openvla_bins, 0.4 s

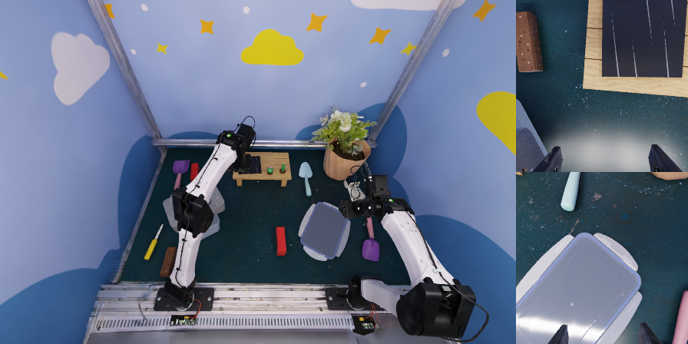R 347 138 822, -10 17 98, 98 -13 12, 48. L -83 -12 894, -6 32 95, 100 -4 8, 62. Camera 880, 2 -63 -78

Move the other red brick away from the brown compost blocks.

128 128 128 128 128 128 130 97 116 144 132 127 126 153
